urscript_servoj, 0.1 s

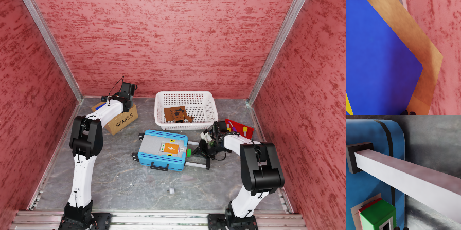R joints 6 98 52 -31 -42 20, 302 -164 60, 11 67 -73, -11 -72 -68, 0. L joints -14 134 111 -24 -33 -92, 603 246 123, 69 38 -61, 70 -15 70, 0. Camera -135 -45 882, 64 -1 -77, 1 -100 1
servoj([0.0974, 1.7025, 0.9027, -0.5415, -0.7341, 0.3410]) # right
rq_move(255) # right
servoj([-0.2366, 2.3334, 1.9446, -0.4218, -0.5681, -1.6006]) # left
rq_move(255) # left

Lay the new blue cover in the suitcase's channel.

servoj([-0.2134, 2.2827, 1.8275, -0.4436, -0.5193, -1.5749]) # left
